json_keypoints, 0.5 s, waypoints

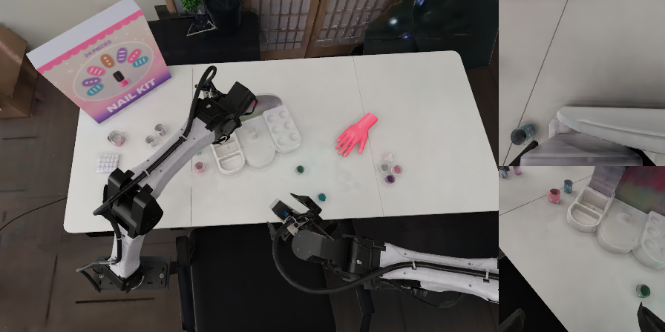R 166 -34 149, 63 51 -59, 72 -67 20, 91. L 443 148 128, 49 19 -85, 37 -93 0, 66. Camera 51 46 898, 31 1 -95, 0 -100 -1
{"right": {"points": [90.5, -94.5, 219.5, 126.4, 3.4, 138.0, 206.4, -70.8, 160.4]}, "left": {"points": [383.6, 125.3, 229.5, 458.7, 108.1, 127.9, 427.1, 188.4, 127.7]}}

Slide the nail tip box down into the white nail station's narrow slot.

{"right": {"points": [90.1, -95.1, 219.7, 125.7, 2.9, 138.2, 206.1, -71.6, 160.4]}, "left": {"points": [387.2, 122.7, 211.0, 456.9, 112.8, 106.6, 429.0, 183.7, 109.1]}}
